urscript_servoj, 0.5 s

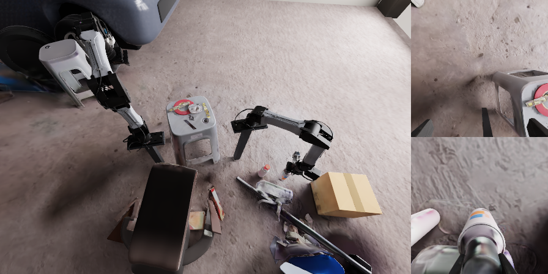R joints -136 168 90 -15 -15 -107, -238 -600 -278, 22 -14 -97, -50 -86 2, 33. L joints 13 77 98 -83 6 11, 278 354 318, 47 0 -88, 0 -100 0, 94. Camera -519 50 820, 51 -9 -86, -18 -98 -1
servoj([-2.3753, 2.9380, 1.5685, -0.2636, -0.2571, -1.8653]) # right
rq_move(166) # right
servoj([0.2214, 1.3445, 1.7045, -1.4542, 0.1025, 0.1898]) # left
rq_move(2) # left

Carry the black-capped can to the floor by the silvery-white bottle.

servoj([-2.3832, 3.0510, 1.6345, -0.2818, -0.3454, -1.8883]) # right
rq_move(255) # right
rq_move(1) # left
